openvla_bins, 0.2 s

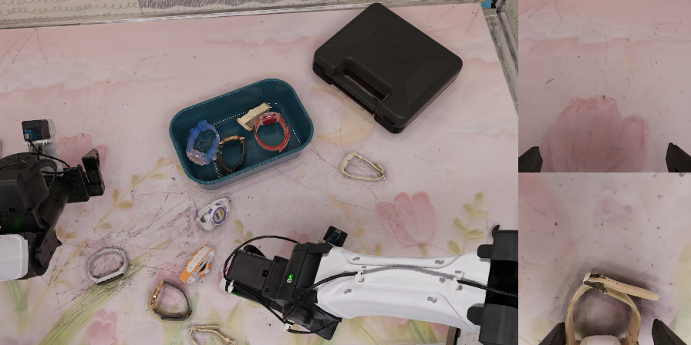R 74 210 772, 9 32 94, 88 42 -22, 61. L -337 -23 848, -6 -55 83, 100 -9 1, 89. Camera 813, -2 -42 -91

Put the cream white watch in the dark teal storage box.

128 128 128 128 128 128 152 128 128 128 128 128 128 255
